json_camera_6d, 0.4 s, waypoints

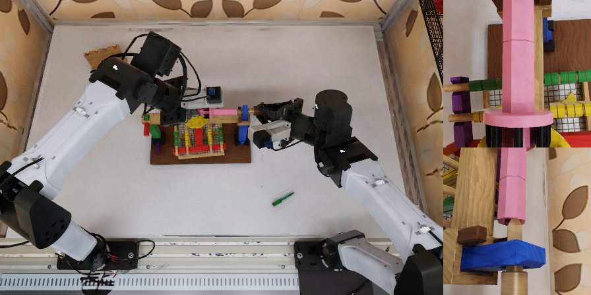R 96 -86 727, -73 -38 57, -2 -82 -57, 22. L -62 -87 722, 50 15 85, 1 98 -18, 16. Camera 856, 0 -33 -94
{"right": {"position": [0.096, -0.086, 0.727], "rotation": [-0.682, 0.428, -0.593, -0.016, -0.819, -0.573], "gripper": 0.022}, "left": {"position": [-0.062, -0.087, 0.722], "rotation": [0.868, -0.096, -0.488, 0.010, 0.984, -0.176], "gripper": 0.016}}

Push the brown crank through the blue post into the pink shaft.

{"right": {"position": [0.089, -0.084, 0.727], "rotation": [-0.684, 0.451, -0.574, -0.022, -0.799, -0.601], "gripper": 0.000}, "left": {"position": [-0.062, -0.087, 0.722], "rotation": [0.866, -0.101, -0.490, 0.013, 0.984, -0.179], "gripper": 0.000}}
